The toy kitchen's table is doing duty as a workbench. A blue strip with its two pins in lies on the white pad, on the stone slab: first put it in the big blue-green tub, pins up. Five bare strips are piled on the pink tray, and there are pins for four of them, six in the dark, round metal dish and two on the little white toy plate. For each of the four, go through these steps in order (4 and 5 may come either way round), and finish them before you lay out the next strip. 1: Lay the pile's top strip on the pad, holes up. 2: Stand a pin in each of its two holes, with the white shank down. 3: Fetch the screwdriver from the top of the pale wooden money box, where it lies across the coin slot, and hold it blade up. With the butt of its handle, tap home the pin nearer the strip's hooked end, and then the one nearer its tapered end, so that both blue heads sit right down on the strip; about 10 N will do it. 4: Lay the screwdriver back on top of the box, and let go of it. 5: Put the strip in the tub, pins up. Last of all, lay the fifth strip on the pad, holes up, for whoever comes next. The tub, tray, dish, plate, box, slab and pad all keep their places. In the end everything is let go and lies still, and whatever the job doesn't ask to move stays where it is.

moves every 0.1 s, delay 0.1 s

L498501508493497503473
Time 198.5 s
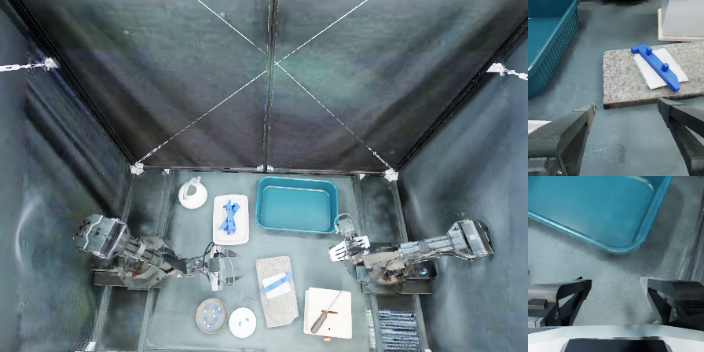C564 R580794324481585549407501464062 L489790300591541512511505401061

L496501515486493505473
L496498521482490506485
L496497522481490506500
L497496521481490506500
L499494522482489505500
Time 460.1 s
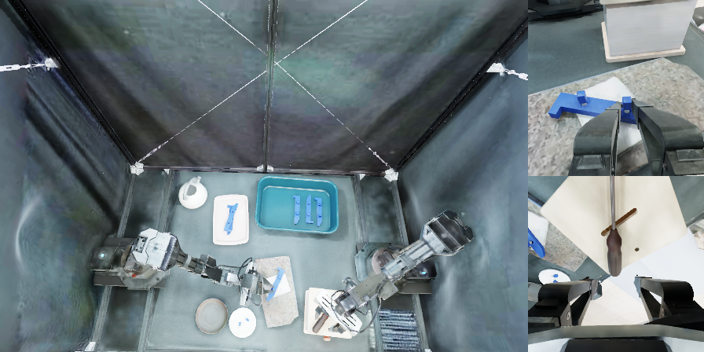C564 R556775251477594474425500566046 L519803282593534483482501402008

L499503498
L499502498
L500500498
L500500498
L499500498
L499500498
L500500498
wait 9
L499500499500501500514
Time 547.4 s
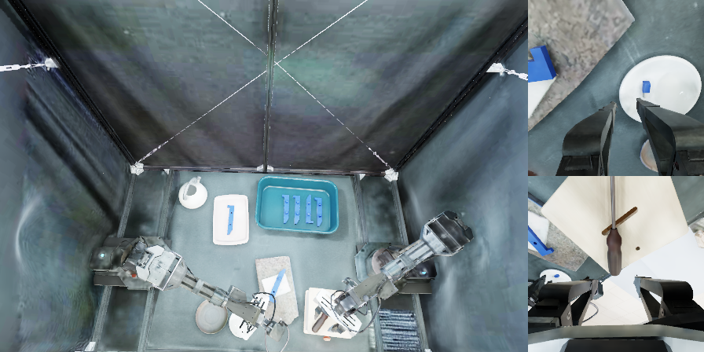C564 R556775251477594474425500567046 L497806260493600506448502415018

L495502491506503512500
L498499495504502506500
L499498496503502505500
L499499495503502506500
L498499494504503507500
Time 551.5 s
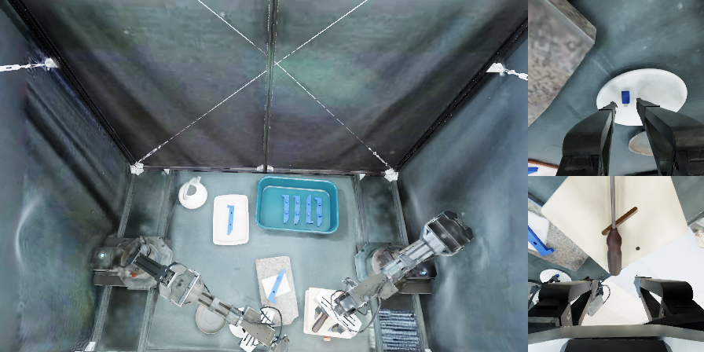C564 R556775251477594474425500567046 L496811255475595517443500418018

L494512502502499503495
L495512503501499503500
L496511502
L495512502502500503500
L495511503502500502500
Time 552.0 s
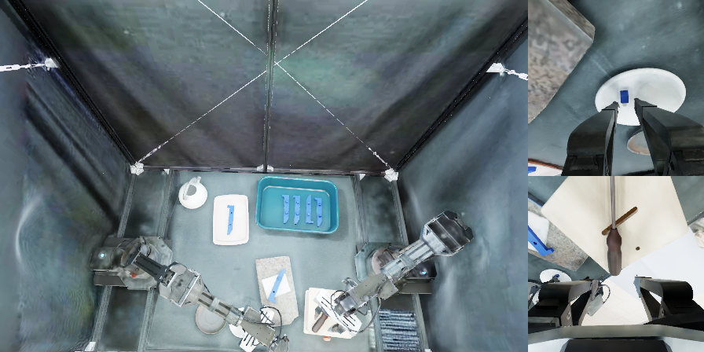C564 R556775251477594474425500567046 L495811255474595517444500417014

L496511503
L496510503
L497507502
L498505502
L499502501
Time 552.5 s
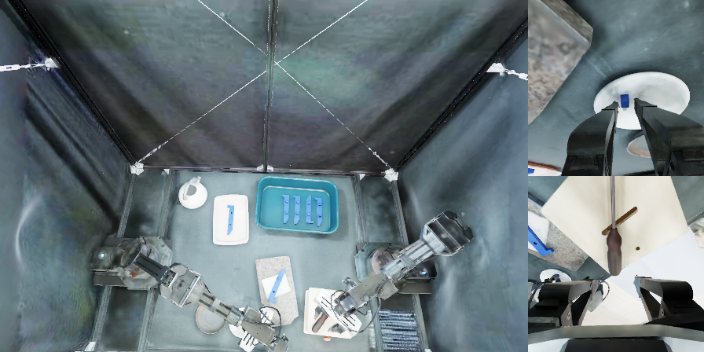C564 R556775251477594474425500567046 L494814255472594518444500417014

hold
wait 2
L500500500500500500495
L500500500500500500495
L500500500500500500495
L500500500500500500495
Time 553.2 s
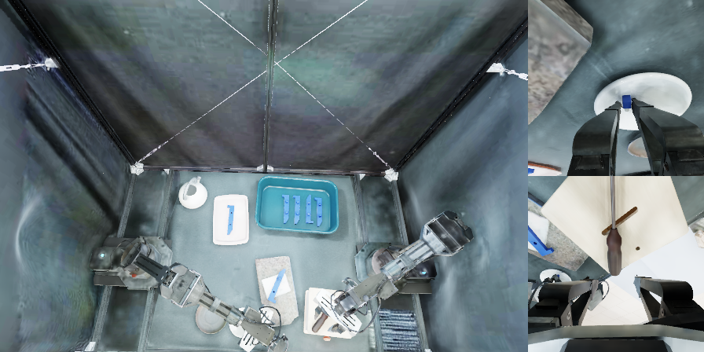C564 R556775251477594474425500567046 L494814255472594518444500417008

L500500500500500500495
L500500500500500500495
L500500500500500500495
L500495500500500500505
L500490500
L500486499
L502482499
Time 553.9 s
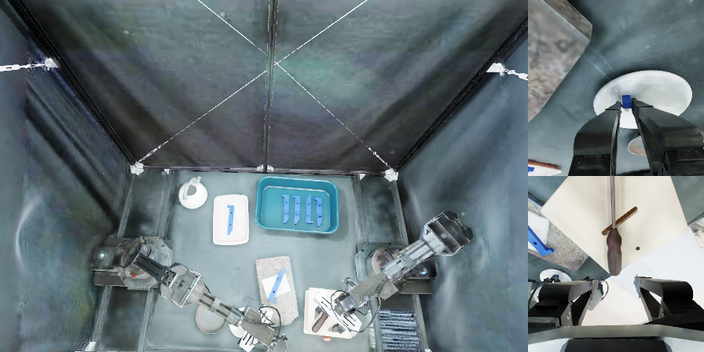C564 R556775251477594474425500567046 L493813256471594519444499417008

L507479501495499491500
L512477503490498483500
L514475505488497478500
L515477509487495477500
L514479510487495478500
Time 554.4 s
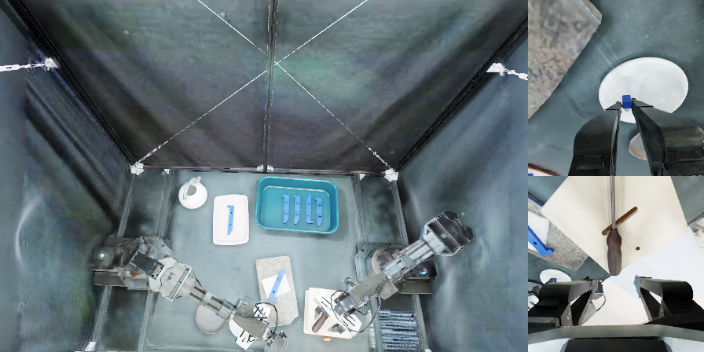C564 R556775251477594474425500567046 L496808257489599509446502416008

L514480509488495477500
L513482509488495477500
L513483508488495477500
L514484510488495478500
L514484511489495478500
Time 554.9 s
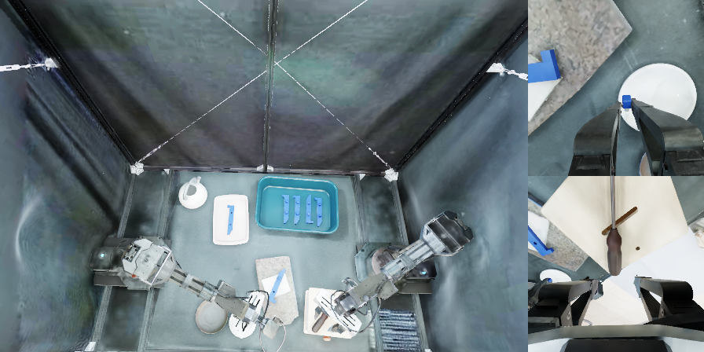C564 R556775251477594474425500567046 L500803261522597493452504412008

L516485513489494477500
L517485514489494477500
L518488516489494477500
L519490517490494477500
L519492517490493477500
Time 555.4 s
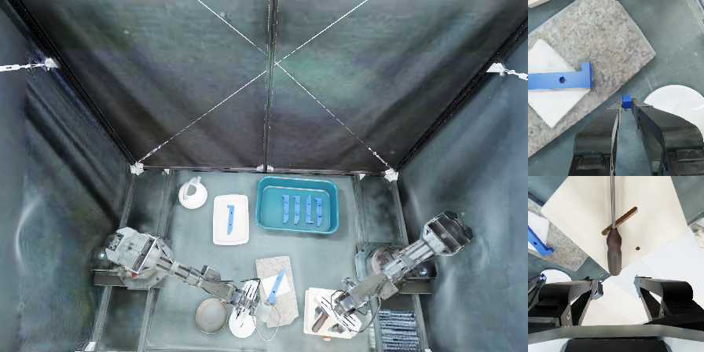C564 R556775251477594474425500567046 L506800266553583482461505408008

L519493517490493478500
L519494518490493477500
L518495519491493477500
L518497518492494478500
L515503517494495482500
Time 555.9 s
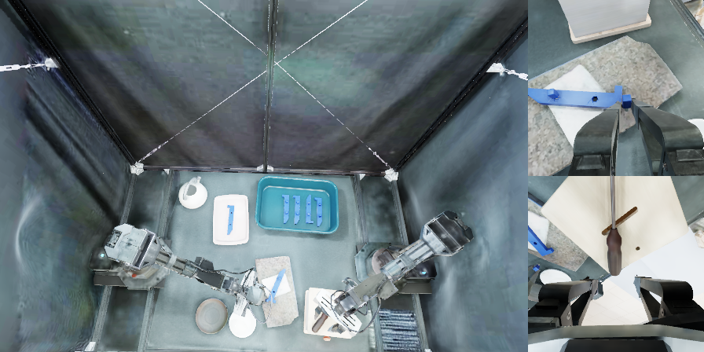C564 R556775251477594474425500567046 L513797273579558479472503404008

L512505515495496486500
L507504510497497492500
L505505509498497494500
L505505508498497493500
L506505510497497492500
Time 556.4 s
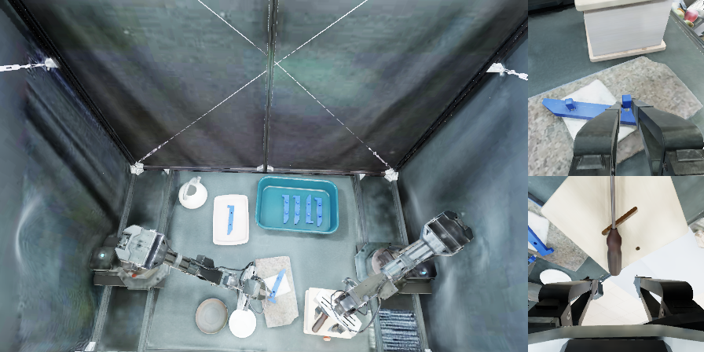C564 R556775251477594474425500567046 L517798276588544480476502403008

L506505511498497492500
L506505511498497493500
L505505510498498494500
L503505507499498497500
L501504506
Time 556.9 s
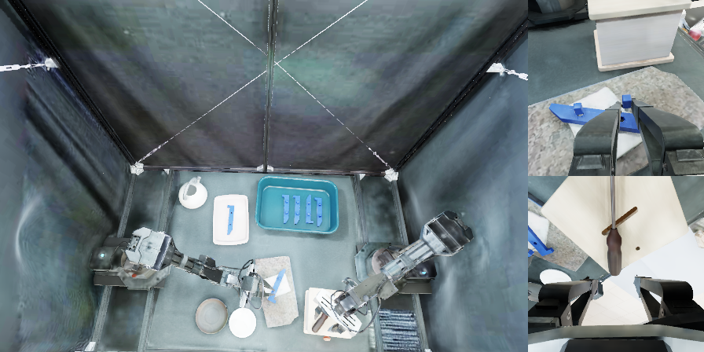C564 R556775251477594474425500567046 L519799279592534481479502402008

L500504504
L500504503
L500504503
L500503503
L500503503
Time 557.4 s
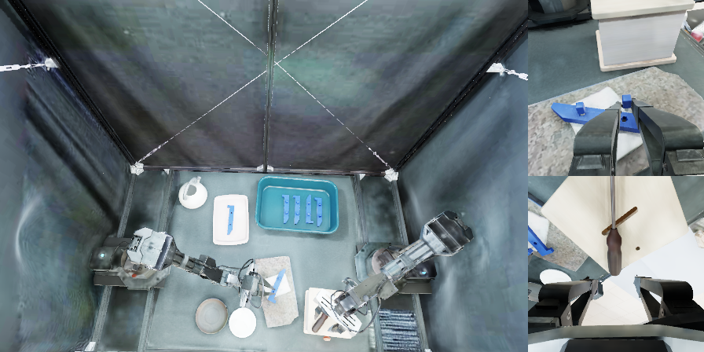C564 R556775251477594474425500567046 L519799279592534481479501402008

L500502503
L500501502
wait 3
L499503500
L498506501
L498508501
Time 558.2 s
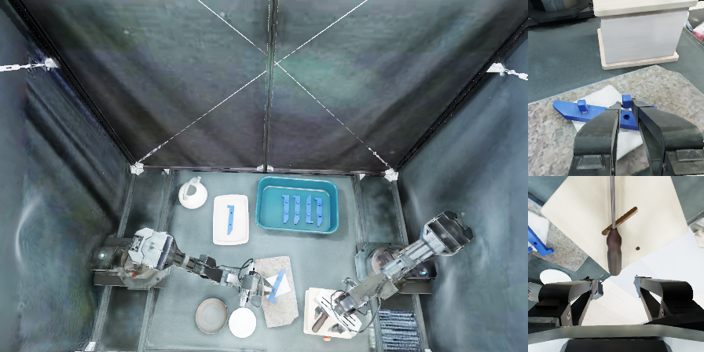C564 R556775251477594474425500567046 L519800280592534482480502402008

L498507501
L499503500
hold
hold
hold
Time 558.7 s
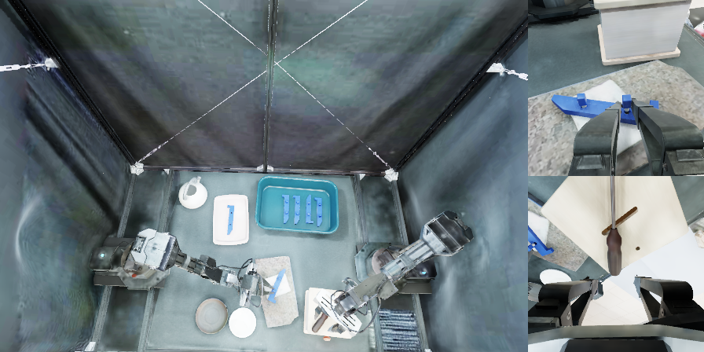C564 R556775251477594474425500567046 L518802280592534482480502402008

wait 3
L500502499
L500503498
L500504498
L500504498
L500504497
L500505497
L500503497
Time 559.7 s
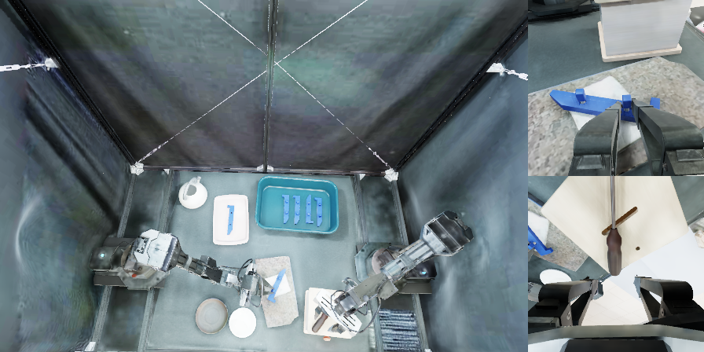C564 R556775251477594474425500567046 L518804280592534482480502402008

L501500497
L500501497
L501500497
L501500497
L500501497
L500501497
hold
hold
L500500500
L500500500
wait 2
L500501501500500500514
L500500501500500500511
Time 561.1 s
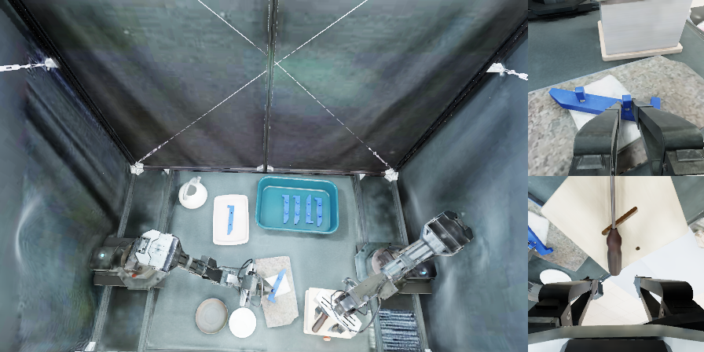C564 R556775251477594474425500567046 L518805280592534482480502402012

L500499500500500500506
L500498499
L501497500
hold
R500504500 L496495501
R500508500 L491491501
R501511500 L488487503
R502514501 L487484503
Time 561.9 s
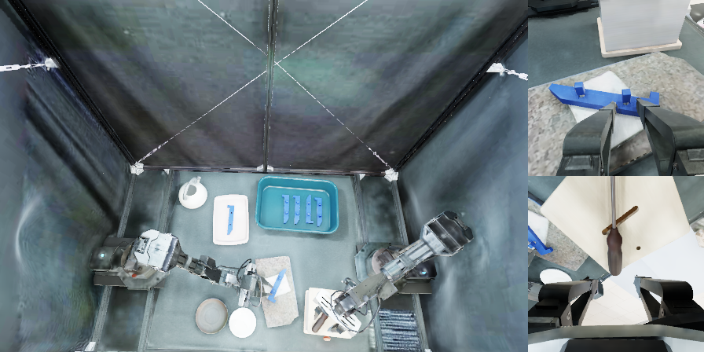C564 R555776251476593474426500567046 L516804281592535482480502402018

R501511501 L490486502
R502511501 L490490505499499497516
R502512501 L490492507499499495516
R502512501 L490492509499498494509
R502511501 L490493510499498494500
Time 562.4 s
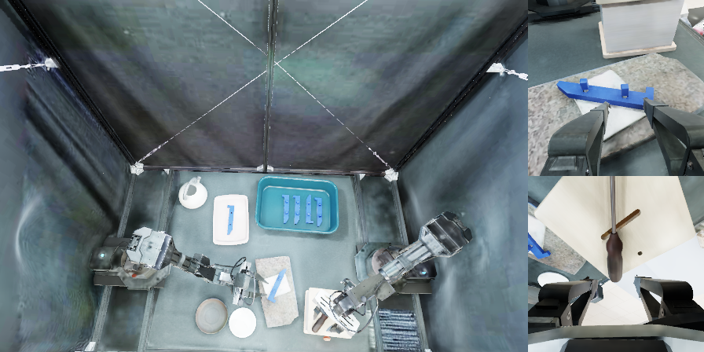C564 R555780251476593474426500567046 L512801282593532482480502402033

R502510501 L491493511499497495500
R502509501 L492494512499497495500
R502509501 L493496510499498496500
R502508501 L494496509499498497500
R502508501 L494498509499498497500
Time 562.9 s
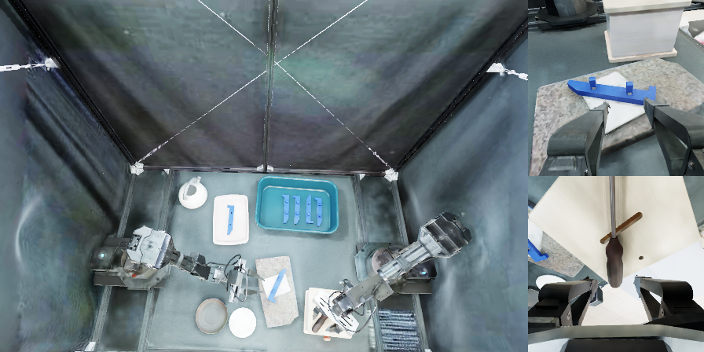C564 R555782251476593474426500567046 L509799284595525483482502402034

R502508501 L494499508
R502508501 L494499508500498498500
R502507501 L494501508
R502506501 L494501508500498498500
R502507501 L494500508
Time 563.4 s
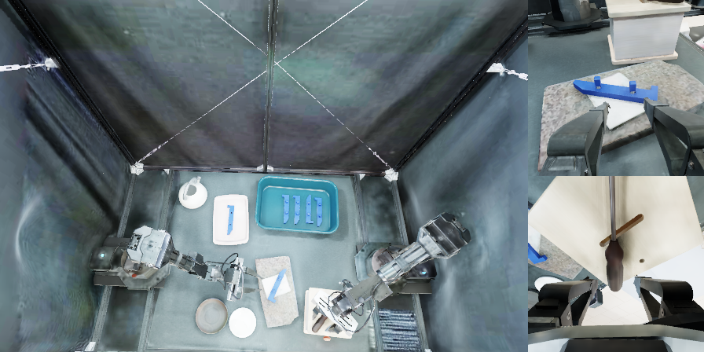C564 R555784251476593474426500567046 L507798286596522484483502401034

R502507501 L494501508499498498500
R502507501 L494503508
R502507502 L494503509500498499500
R502506501 L493504509
R503507501 L493503508500498499500
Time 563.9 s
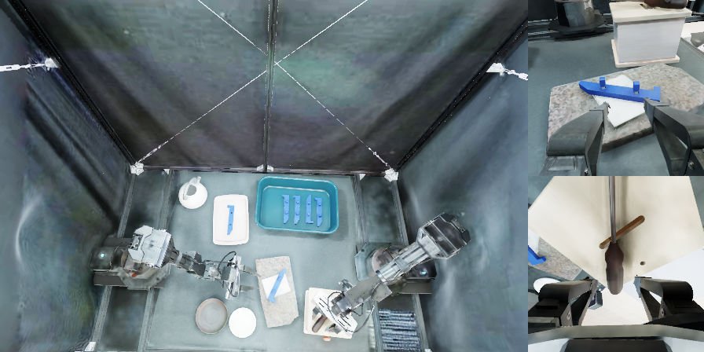C564 R555785251476593474426500567046 L505797287597518485485502401034

R503508502 L494503507
R502507502 L494503507499499499500
R502505501 L495503507
R502505501 L496504506
R502504501 L497505505
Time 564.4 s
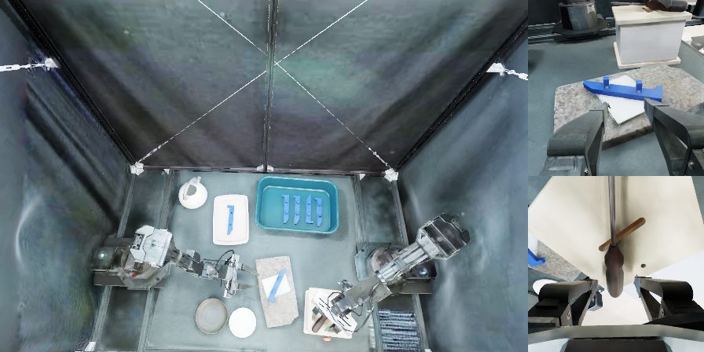C564 R555786251476593474426500567046 L504797289598516485485502401034

R502504501 L497505503
R502504501 L497504503
R502503501 L497504504
R501502501 L498503503
L499502503
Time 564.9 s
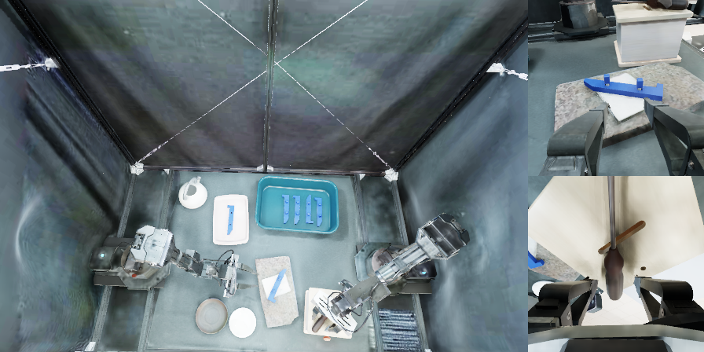C564 R556787251477594474425500567046 L503798289598517486485502401034

hold
hold
hold
hold
hold
R500500500500500500460
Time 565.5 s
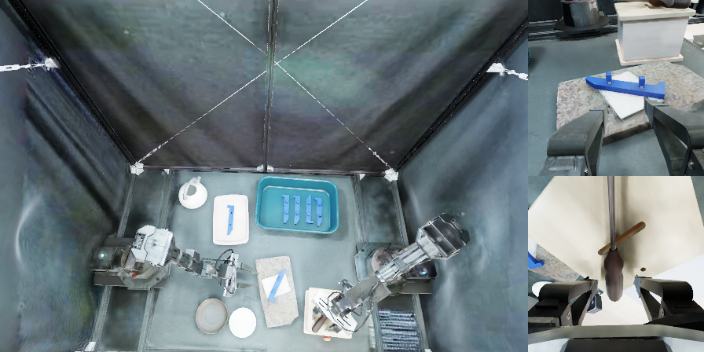C564 R556787251477594474425500567046 L503798290598517486486501401034

R500500500500500500460
R500499500500500500469
R500500500500501500478
R500499499499500500478
R500500500499500500478
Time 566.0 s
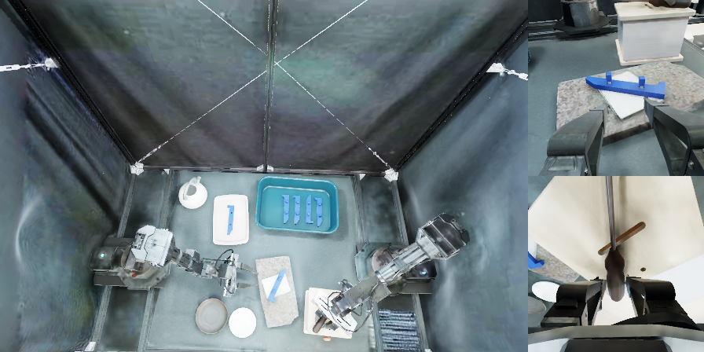C564 R556787251477594474425500567023 L503798290598517486486501401034

R500492500
R500485501
R499478500
R496472499
R492479502500493503490
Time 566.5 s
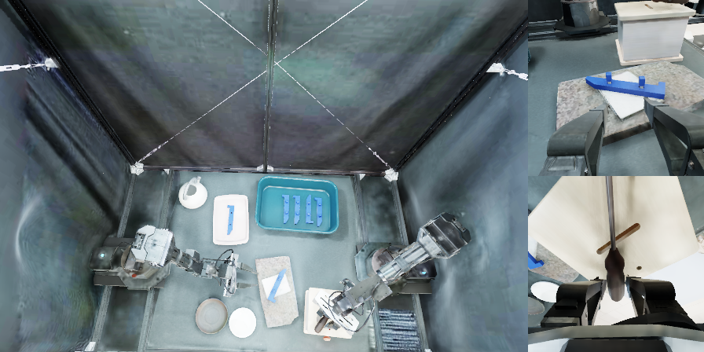C564 R557784251479594474425501566023 L503798290598517486486501401034

R488487504501485504490
R485492507501482505490
R483494508500481505490
R484496508500481506490
R484495508499481506490
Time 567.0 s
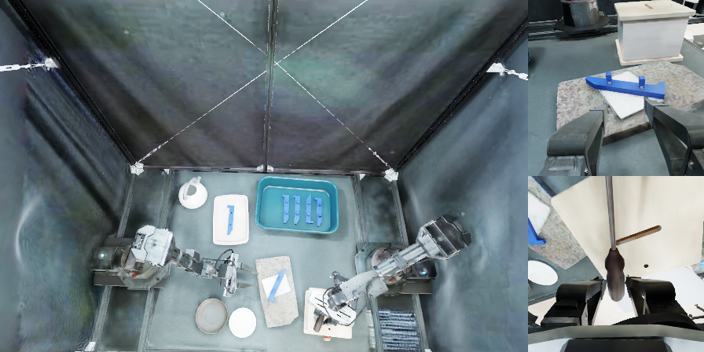C564 R554782253482594470409495540023 L503798290598517486486501401034

R485496508499481506490
R484496508499481507490
R484495507498481508490
R484495507498482508490
R484495507498482509490
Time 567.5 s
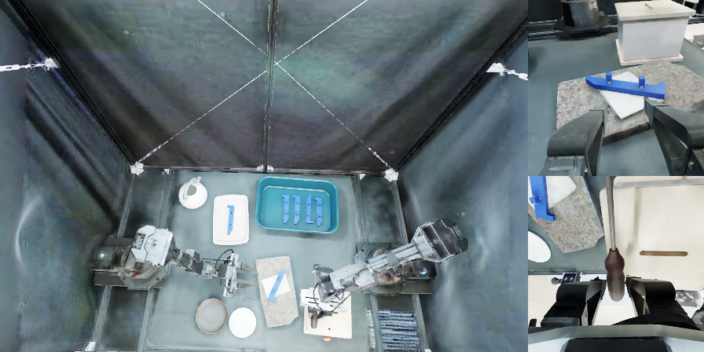C564 R550782256484592463401486508023 L503798290598517486486501401034

R484494507498482510490
R484494508497482510490
R484494508497482511490
R484494508497483511490
R484494508497483512490
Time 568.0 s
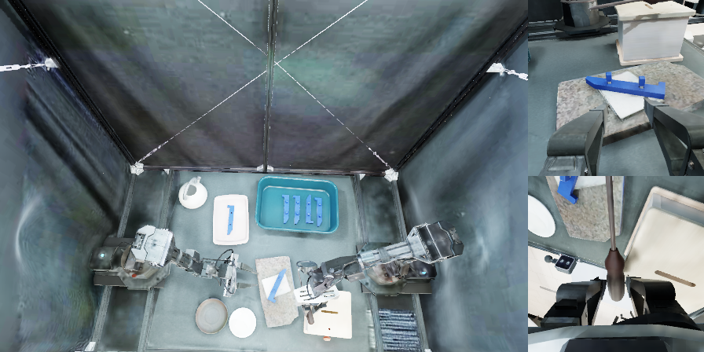C564 R546783259485588455406473478023 L503798290598517486486501401034

R484494508497483513490
R483493508497483514490
R484493508497484514490
R483493508497484515490
R484493508498484515490
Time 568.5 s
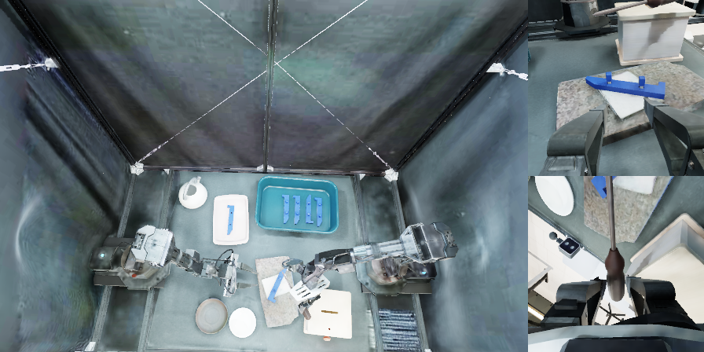C564 R542783262484583447424455454023 L503798290598517486486501401034

R484493508498485515490
R484492508497485516490
R484493508497485517490
R484493508498486517490
R484493508498487517490
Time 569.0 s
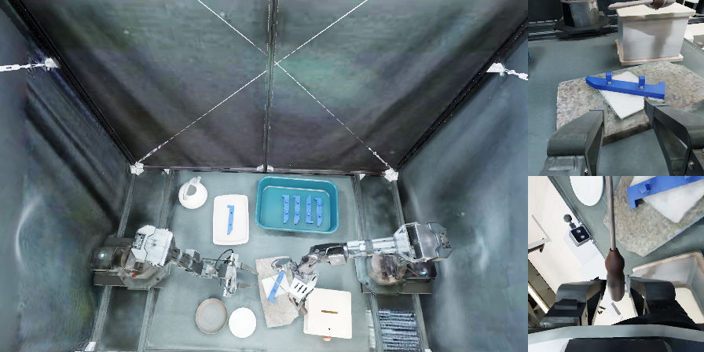C564 R538783264481577440450439438023 L503798290598517486486501401034

R484494508498487518490
R484493509498487519490
R484494509498487519490
R484495509498487518490
R483495509499488519490
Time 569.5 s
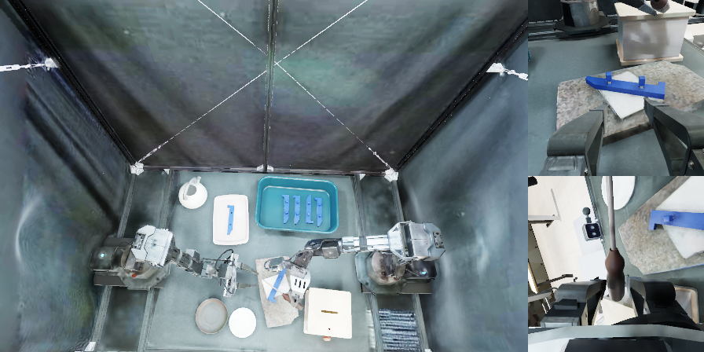C564 R534784267477570433483429431023 L503798290598517486486501401034

R483494509499489520490
R484494508499489520490
R486494508499489520490
R486494508499489521490
R486495508500490521490
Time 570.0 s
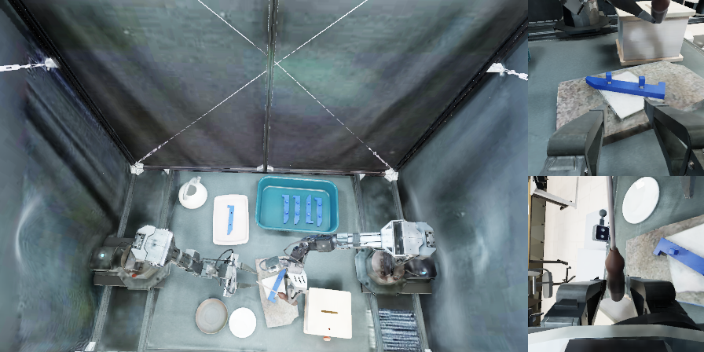C564 R529785269473563427518429432023 L503798290598517486486501401034

R487496508500491520490
R488497508500491520490
R489498508500491521490
R490498508500492521490
R490499508501492520490
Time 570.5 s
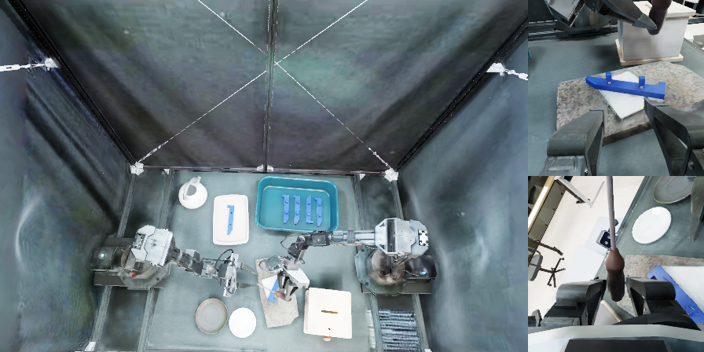C564 R525786272467555423551441437023 L503798290598517486486501401034

R491500508501493519490
R493498506500496513490
R494498506500497512490
R494499506501496514490
R494499506500497513490
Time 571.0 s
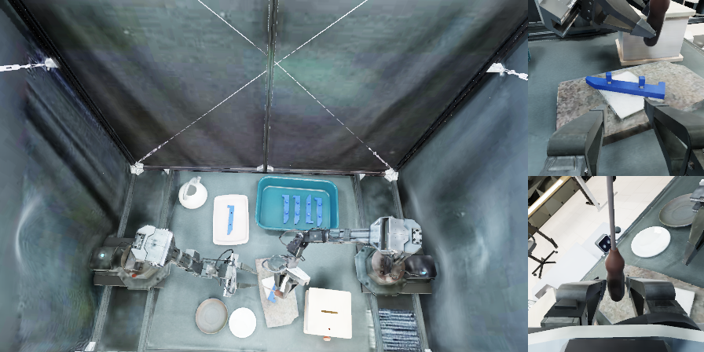C564 R522788273464549421569458442023 L503798290598517486486501401034

R493498506500498512490
R494498506500498512490
R495498506501498512490
R495498505501498510490
R495497505501498510490
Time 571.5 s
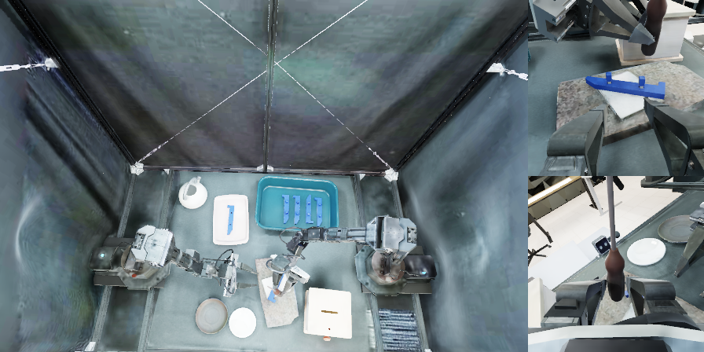C564 R520789275460545420579472445023 L503798290598517486486501401034

R495498505501498510490
R495497506500498511490
R495497506500499511490
R496497505500500507490
R496497505500500507490
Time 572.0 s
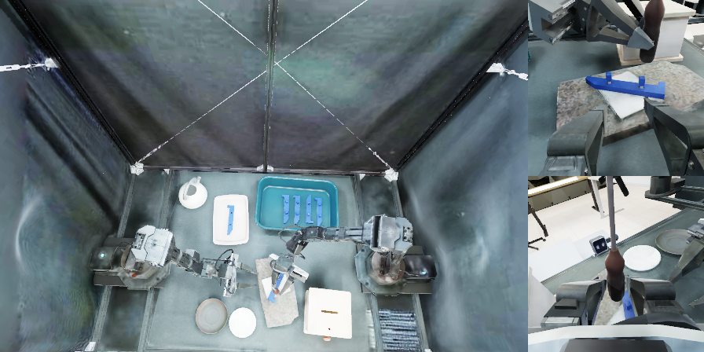C564 R519790276458541419585485449023 L503798290598517486486501401034

R496497505501499509490
R495498506501499510490
R495498506501499510490
R496497505500500508490
R497496504499501504490
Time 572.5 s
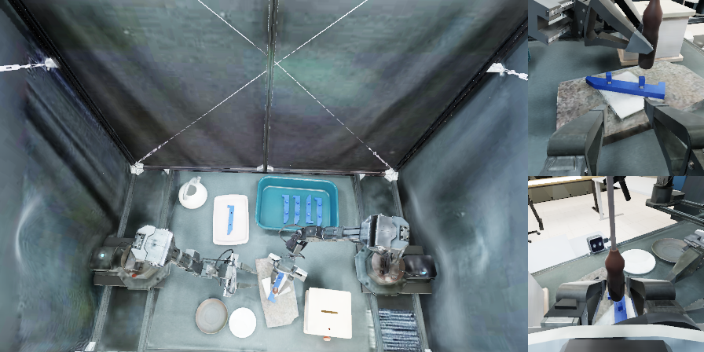C564 R517791276456538419588498452023 L503798290598517486486501401034

R499495503
R499495503
R499495503
R499495503
R499495503
